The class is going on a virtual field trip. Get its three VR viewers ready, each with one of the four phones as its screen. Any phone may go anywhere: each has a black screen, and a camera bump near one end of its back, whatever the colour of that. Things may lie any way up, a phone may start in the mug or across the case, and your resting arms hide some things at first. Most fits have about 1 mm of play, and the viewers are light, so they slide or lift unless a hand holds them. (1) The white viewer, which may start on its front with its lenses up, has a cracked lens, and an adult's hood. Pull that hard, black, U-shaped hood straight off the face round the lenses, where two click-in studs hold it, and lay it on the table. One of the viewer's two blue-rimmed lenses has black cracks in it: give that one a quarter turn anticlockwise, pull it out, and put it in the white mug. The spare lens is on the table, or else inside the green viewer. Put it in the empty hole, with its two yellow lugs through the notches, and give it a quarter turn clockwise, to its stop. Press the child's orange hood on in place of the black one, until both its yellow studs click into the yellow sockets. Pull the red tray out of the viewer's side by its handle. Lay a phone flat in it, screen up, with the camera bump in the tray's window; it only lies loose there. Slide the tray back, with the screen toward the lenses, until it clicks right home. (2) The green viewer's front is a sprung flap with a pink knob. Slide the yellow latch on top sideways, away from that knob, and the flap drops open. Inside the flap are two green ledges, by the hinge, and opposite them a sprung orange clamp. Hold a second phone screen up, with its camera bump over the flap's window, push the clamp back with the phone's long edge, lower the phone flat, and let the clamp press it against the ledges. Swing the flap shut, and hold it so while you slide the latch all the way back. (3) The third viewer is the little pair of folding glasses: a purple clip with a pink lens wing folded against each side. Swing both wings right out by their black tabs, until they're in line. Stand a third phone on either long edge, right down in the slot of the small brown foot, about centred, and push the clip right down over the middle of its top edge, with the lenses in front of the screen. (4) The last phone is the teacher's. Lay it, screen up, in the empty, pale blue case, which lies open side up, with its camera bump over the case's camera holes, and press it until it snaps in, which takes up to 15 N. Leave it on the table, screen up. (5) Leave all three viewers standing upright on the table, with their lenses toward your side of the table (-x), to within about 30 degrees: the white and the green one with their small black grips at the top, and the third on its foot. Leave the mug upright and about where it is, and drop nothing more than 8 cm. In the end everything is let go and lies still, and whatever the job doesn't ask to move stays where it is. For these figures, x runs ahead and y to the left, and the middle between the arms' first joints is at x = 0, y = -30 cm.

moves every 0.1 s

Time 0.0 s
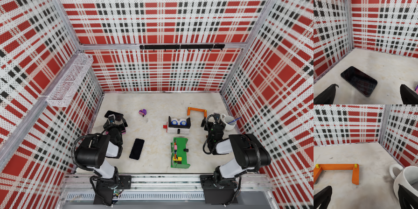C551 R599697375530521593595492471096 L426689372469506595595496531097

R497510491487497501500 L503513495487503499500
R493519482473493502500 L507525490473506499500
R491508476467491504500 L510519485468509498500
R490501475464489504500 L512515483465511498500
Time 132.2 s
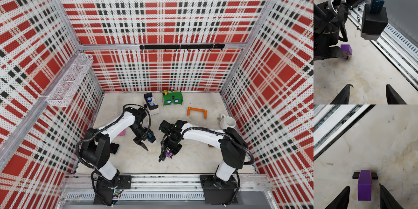C551 R518708317483597481422499563042 L491688320553571454436498424055

R498506497
R498504498
R499503499
R500502499
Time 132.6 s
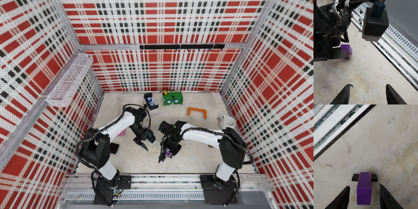C551 R518708317483597481422499562042 L491688320553571454436498424055

R500502499
R500502499
R500502499
R501502499
hold
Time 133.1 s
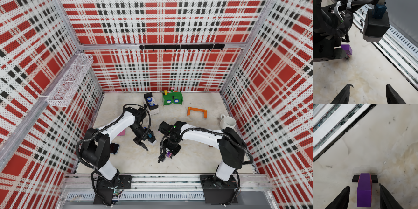C551 R518709316483597480422499563042 L491688320553571454436498424055

hold
hold
hold
R500500501500500500466
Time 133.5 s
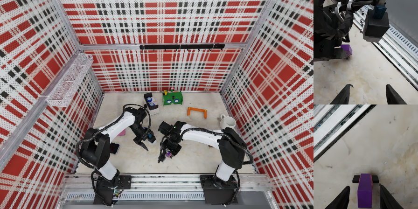C551 R518709316483597480423499563034 L491688320553571454436498424055

R500500501500500500466
R500500501500500500482
R500500501500500500491
R500500501500500500491
R500500501500500500491
R503484498498501500490
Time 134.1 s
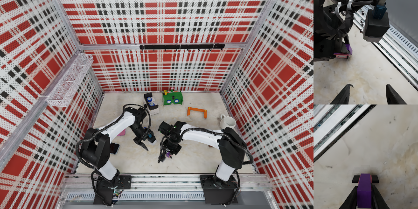C551 R518709316483597480423500563017 L491688320553571454436498424055

R505468494496502500490
R514455496490510507490
R520447499486518515490
R528446507483526521490 L511494516506490496495
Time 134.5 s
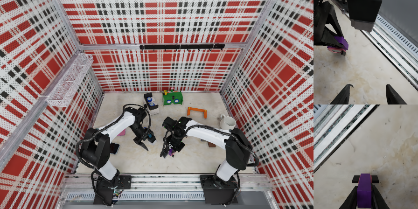C551 R523700318475594476430500572017 L491688320553571455436499423054

R530451510482529523490 L522487531512480492495
R525456513480529523490 L529476544519471488500
R519457517480529524490 L531468549523465486500
R514457523480529525490 L531465553524463484500
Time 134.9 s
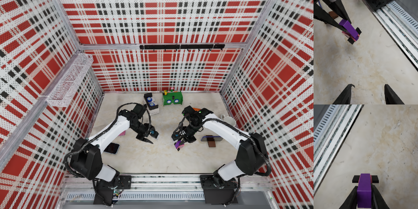C551 R533690327450583475459503591017 L498682330568571484458520412051

R511456528481530526490 L530465556524462484500
R506452537483530527490 L527465560525460484500
R501449546485531527490 L525463563527459483500
R498449553484532527490 L523460563528458482500
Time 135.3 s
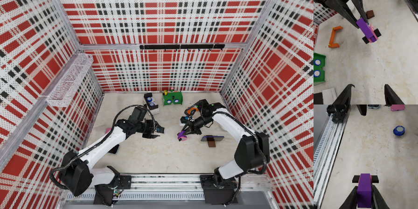C551 R539680340428567485491513599017 L506676341575563521489543410051

R497450558483533527490 L522455565530457481500
R495449564483533528490 L521449563531458480500
R494447570484533528490 L519443561532458478500
R491447571486530527490 L521451556528463479500
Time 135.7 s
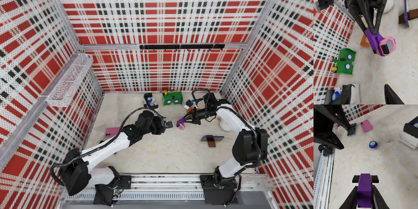C551 R540672359414551503522532592017 L515668353569544557521563425051

R490446571488528526490 L523462551524468481500
R490455553493520521490 L518476539516479486500
R493464537498512516490 L514481530511488490500
R495471520502505511490 L507473521509492490500
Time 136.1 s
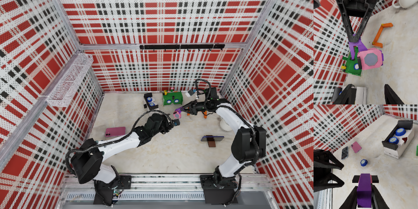C551 R538665374410540518537546581017 L521671361561538570532569435051

R496477511504501508490 L505468516509494489500
R497480506505499507490 L503468513508495489500
R498481504505498506490 L502471512507495490500
R498481502506498506490 L502473511507495491500
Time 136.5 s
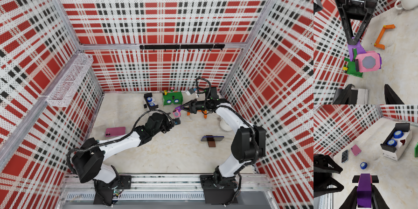C551 R537664375410539520538548579018 L522669362561535571533569436051

R498482502506498505490 L502473511507495491500
R498483502506498504490 L502476510506496492500
R499487501505498503490 L501482508505497493500
R500489501504499502490 L501489505503498495500
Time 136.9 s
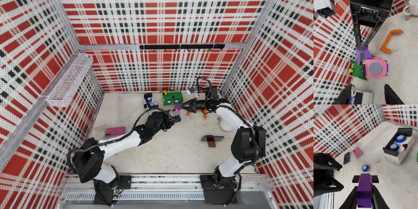C551 R537662375408535519534547581018 L522664364561528574540570441051

R501491501 L501494502502499497500
R501494501
R501496500
R500497499 L500502500
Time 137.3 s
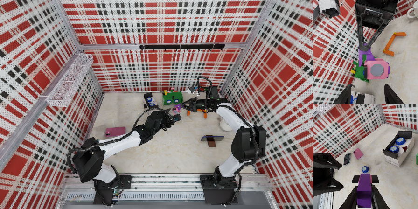C551 R537661376408533519534546582018 L522662365561525575542570442051

R500498499 L500503499
R500498499 L500503499
R500498499 L500503499
R500498499 L499503499
R500498499 L500503499
L500503499
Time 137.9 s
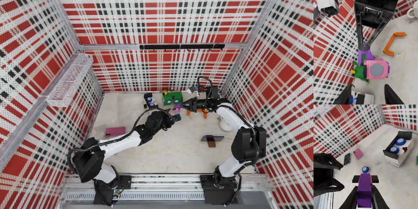C551 R537660376408533519534545583018 L522662365561525575542570442051

L500502499
L500502499
L500503499
L499502500
L499502500
L499502500
L504504505500500502500
L507505511
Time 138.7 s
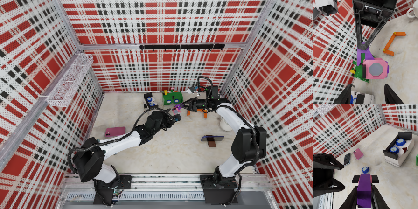C551 R537660376408533520534545583018 L523663365561527575542570442051

L511504517501500502500
L513498522503499500500
L510490521504499499500
L508487517505499498500
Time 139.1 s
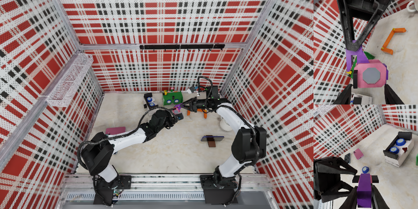C551 R537660376408533520534545583018 L526668370559530575540570441051

L504485511505500497500
L502485508504500497500
L501486506504500498500
L501486506504500498500
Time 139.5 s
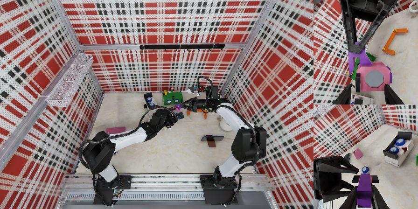C551 R537660376408533520534545583018 L527668371559529575541570441051

L502487505503500498500
L502486505503500498500
L501488504503500498500
L501493502
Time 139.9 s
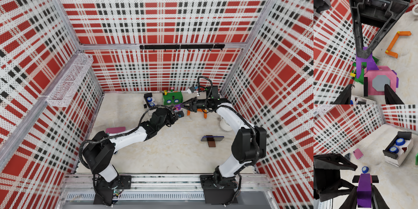C551 R537660376408534520534545583018 L527664372559526576542571443051

L500499501
hold
hold
hold
hold
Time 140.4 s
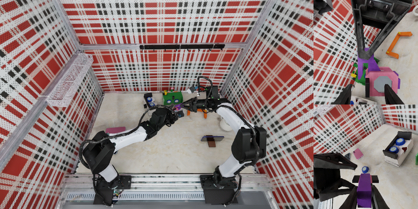C551 R537660376408534520534545583018 L527664372560525576542571444051

L500501500500500500460
L500501500500500500460
L500501500500500500470
L500501500500500501489
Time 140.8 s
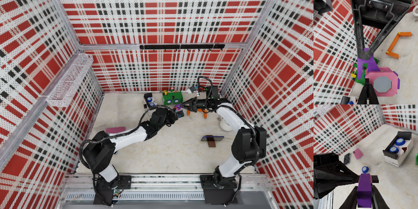C551 R537660376408534520534545583018 L527664372560525576542571444006

L499501500500500501495
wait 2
R503504503489507501490
R507508507478514501490
R509512508469519502490
